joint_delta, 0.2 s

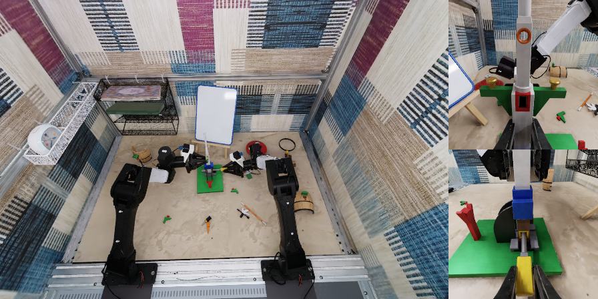R joints 8 142 95 -17 -79 -63, 454 -75 34, -6 98 -17, 100 6 -3, 16. L joints -15 135 76 65 73 -5, 450 23 128, 4 -100 3, -100 -4 1, 18. Camera -107 -65 902, 62 -1 -78, -2 -100 -1

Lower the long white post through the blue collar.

R506501504507503494484 L500500500500500501482
